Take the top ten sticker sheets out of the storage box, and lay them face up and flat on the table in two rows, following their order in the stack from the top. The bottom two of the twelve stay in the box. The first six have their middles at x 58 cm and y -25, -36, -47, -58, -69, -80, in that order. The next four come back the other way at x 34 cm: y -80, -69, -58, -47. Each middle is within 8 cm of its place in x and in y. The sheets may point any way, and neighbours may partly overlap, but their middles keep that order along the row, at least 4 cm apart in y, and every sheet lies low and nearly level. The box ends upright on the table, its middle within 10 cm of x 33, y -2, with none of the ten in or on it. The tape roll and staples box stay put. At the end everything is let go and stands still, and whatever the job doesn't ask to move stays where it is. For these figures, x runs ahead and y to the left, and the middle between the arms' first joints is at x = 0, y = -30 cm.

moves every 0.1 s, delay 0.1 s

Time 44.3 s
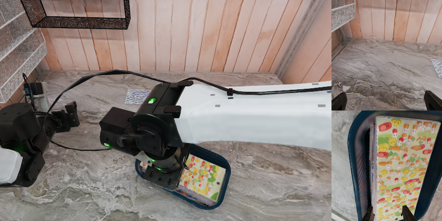C545 R505609306515595527536469588033 L419602357488519598599495513092

R506505499500506502500
R502498503501504503500
R499492505502504503500
R501491505502503503500
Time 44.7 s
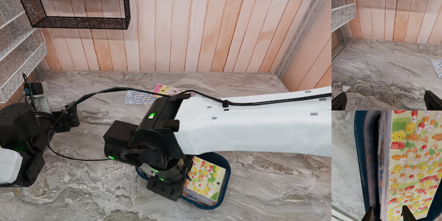C545 R507613303517596523539472588033 L419602357488519598599495513092

R502491504502503502500
R502491504502503502500
R502491504502503502500
R502492504
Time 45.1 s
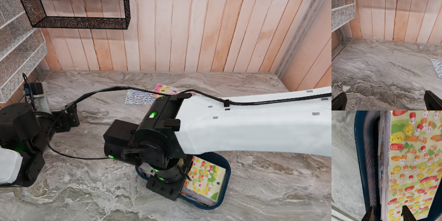C545 R507612303516596523541472587033 L419602357488519598599495513092

R502494503
R501497502
R501498501
hold
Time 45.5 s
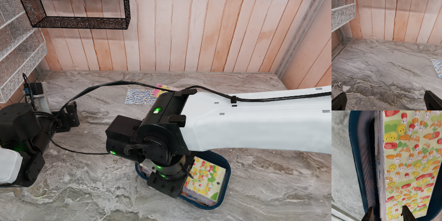C545 R507611304515596524543472586033 L419602357488519598599495513092

R500499501
R499499502
hold
hold
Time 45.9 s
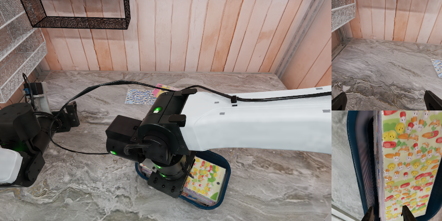C545 R507611304515596524543472586033 L419602357488519598599495513092

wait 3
R502509501
R503516502
R504526503500501499500
R505533503
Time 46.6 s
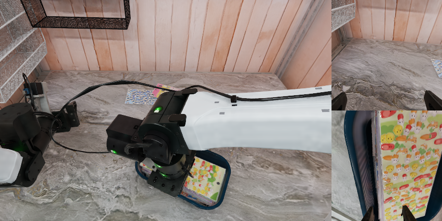C545 R508612305515596524543471586033 L419602357488519598599495513092

R503531503
R501528502
R499521501
R499517500
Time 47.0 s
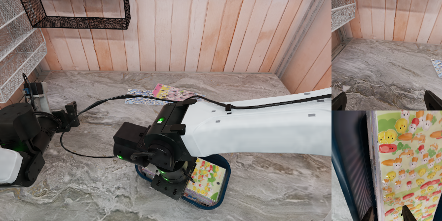C545 R509617305515596525545471585033 L419602357488519598599495513092

R501515502
R504514503
R506514504498499497500
R507514504498499497500
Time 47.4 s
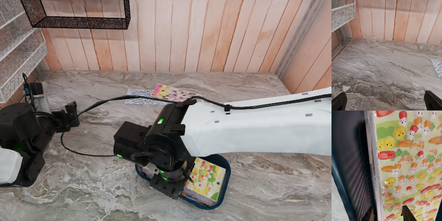C545 R508618307513596525546471584033 L419602357488519598599495513092

R506514502498498497500
R505514499498498497500
R504512498493498500500
R503511497488498503500
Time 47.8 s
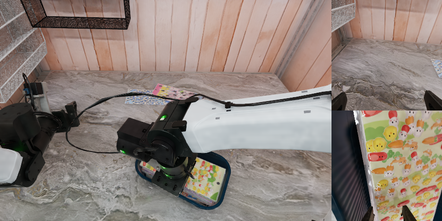C545 R509618308514596525546472584033 L419602357488519598599495513092

R503511497489498503500
R500510494492497502500
R499509493495497501500
R499509493496497500500
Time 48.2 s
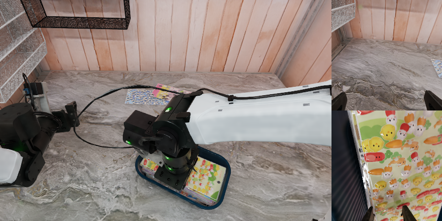C545 R510619309512597519547478585033 L419602357488519598599495513092

R500509493496497500500
R500509493496498500500
R500508494496498500500
R501508494497499500500
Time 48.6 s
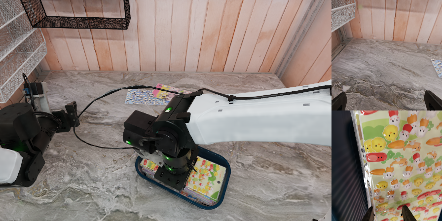C545 R510619309512598519546478586033 L419602357488519598599495513092

R501507494497499500500
R501507495497500499500
R501506495497500499500
R502506496497500499500
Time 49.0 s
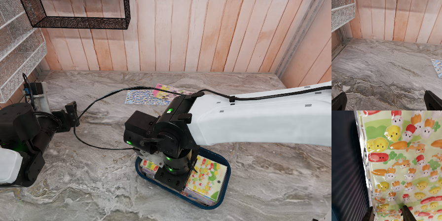C545 R509619309510598518546479587032 L419602357488519598599495513092

R502505498
R502504499
R502502500
R502503500
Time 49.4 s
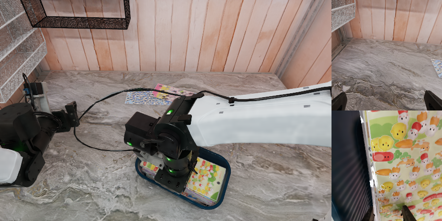C545 R509620308510598516545481587032 L419602357488519598599495513092

R502503500
R502502500
R502502500
R502503500
R502503500
R502503500
R502503500
R502502500
R501502498503500497491
R500502497506500495491
R500503496509500493489
R500503496511501492492
R500503497513502491491
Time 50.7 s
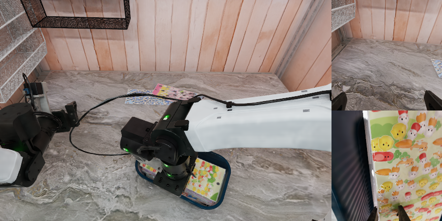C545 R509620307512597522543475587021 L419602357488519598599495513092

R501503497514503491494
R501503497517503490493
R501503498519503489495
R501500498517503489500
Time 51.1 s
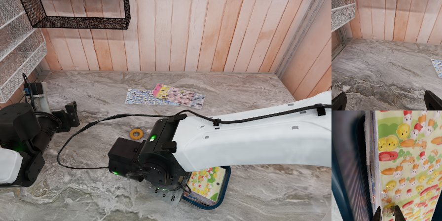C545 R509620306520590538539457581014 L419602357488519598599495513092

R501497499515503491500
R501495499512503493487
R501494498511503494487
R501490498510503494489
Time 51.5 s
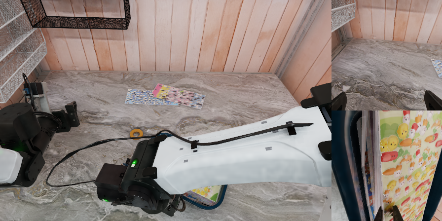C545 R509620306527581551535442573010 L419602357488519598599495513092

R501487498509502495490
R501482499507502496491
R501478499506501498492
R502470503506501499492
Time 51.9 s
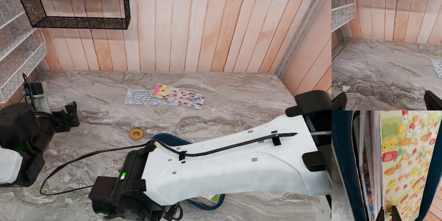C545 R509619305531577556534436569008 L419602357488519598599495513092

R503464507507501499493
R505455513509501499493
R508447518510501499493
R508444521511500499494
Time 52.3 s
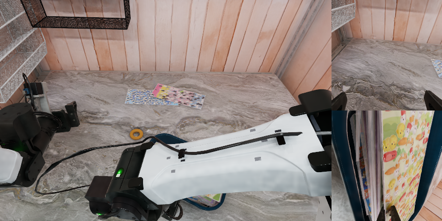C545 R509616305533576556532435569006 L419602357488519598599495513092

R509443522512500500494
R507451519511499500495
R505461515510498500495
R502468512509498500495
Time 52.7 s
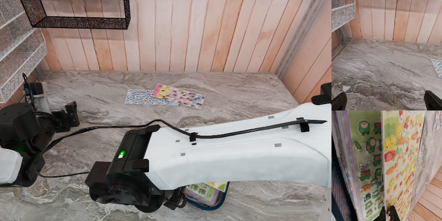C545 R511608307535574557532433567005 L419602357488519598599495513092

R501470512509498501495
R500471512509499502496
R499471512509499502496
R499475511508499502496
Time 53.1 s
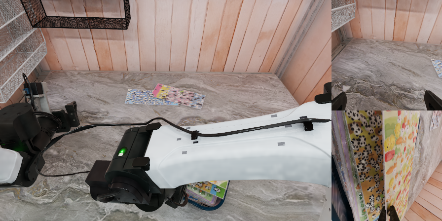C545 R511606308536573558531432566004 L419602357488519598599495513092

R500482508506499502496
R501491505504500500496
R501498502
hold
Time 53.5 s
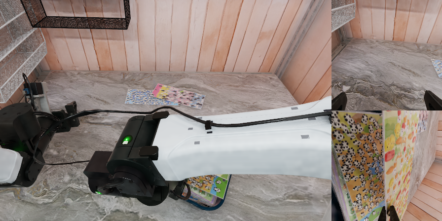C545 R511600310534570563531429563004 L419602357488519598599495513092

R499503500
R499503499
R499503499
R499503499
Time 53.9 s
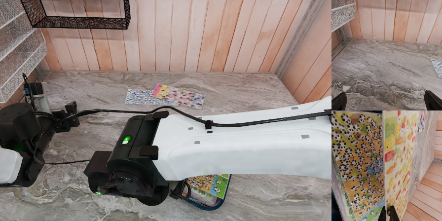C545 R511600311534570563531428562004 L419602357488519598599495513092

R499503499
R499503499
R499503499
R499503500
R501504508
R504505517
R508507532
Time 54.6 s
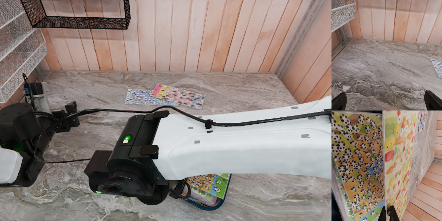C545 R512600311534570563533428562004 L419602357488519598599495513092

R512509544500498499496
R515510558501497498496
R516508567503496499496
R514505575504494500496
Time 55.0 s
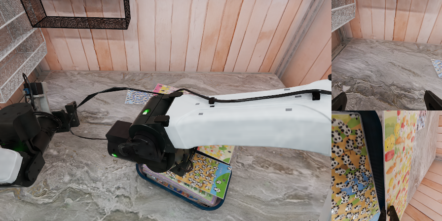C545 R517604326538570560534429562004 L419602357488519598599495513092

R514505579504493500496
R512504581504493500496
R511506583504493499496
R509510584504492498496
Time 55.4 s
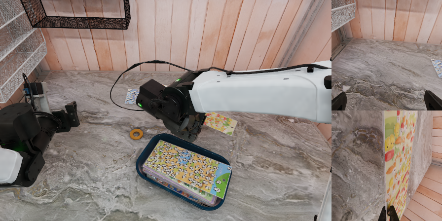C545 R525606350539569561535428560004 L419602357488519598599495513092

R507510585504492499496
R506508586504492500496
R505507586504493502496
R504515579504493502496
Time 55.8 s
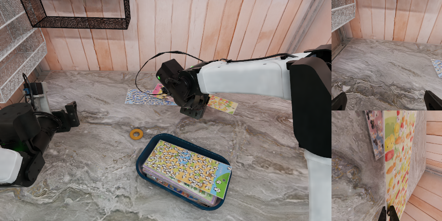C545 R533611375541567562532426559004 L419602357488519598599495513092

R504525571503493502496
R500535549502492501496
R495539534502493502496
R492532521503493503496
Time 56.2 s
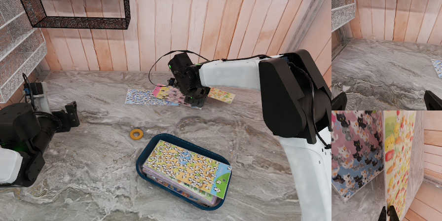C545 R538620394542566562531425559004 L419602357488519598599495513092

R490524516504494503496
R490515510503495503537
R490510506502496503537
R491508504501496503525
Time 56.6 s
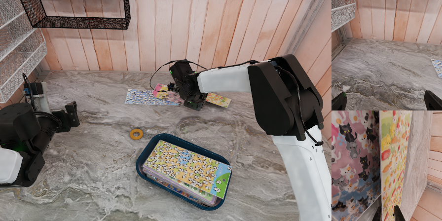C545 R537626398540566564530425559026 L419602357488519598599495513092

R493507503501497502500
R493507503501497502500
R493508502501497502500
R494508503501497502500
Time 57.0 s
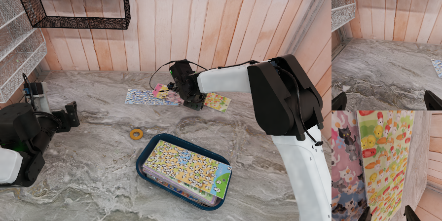C545 R537626398539565565530424558039 L419602357488519598599495513092

R495508502500497502500
R497506501
R497503500
hold
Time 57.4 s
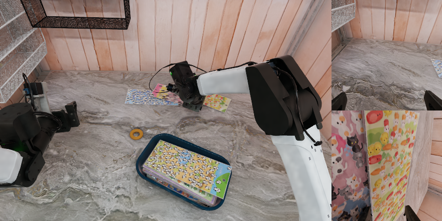C545 R536628399537566566530425558039 L419602357488519598599495513092

hold
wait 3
R497491492
R493482485
R490462478
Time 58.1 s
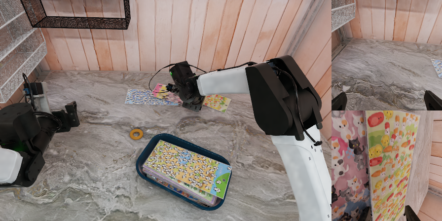C545 R535628399536566566530425558039 L419602357488519598599495513092

R487443471
R483430457498501502500
R482423445497502504500
R482439429494503506500
